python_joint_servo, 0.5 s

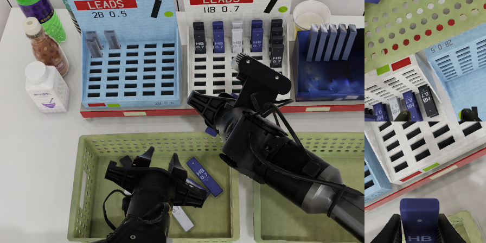R joints 53 106 -96 -30 55 88, 357 31 197, 60 19 -78, -26 -87 -41, 19. L joints -68 76 -49 63 61 102, 274 129 183, 80 7 -59, 15 94 30, 30. Camera -3 -3 879, 44 14 -89, 10 -99 -10
right.servo_j([0.929, 1.848, -1.679, -0.517, 0.953, 1.538])
right.gripper.move(0.019)
left.servo_j([-1.192, 1.332, -0.851, 1.099, 1.073, 1.787])
left.gripper.move(0.030)

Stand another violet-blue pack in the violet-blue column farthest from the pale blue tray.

right.servo_j([0.914, 1.852, -1.579, -0.755, 0.883, 1.614])
right.gripper.move(0.008)
left.servo_j([-1.026, 1.184, -0.855, 0.721, 1.048, 1.851])
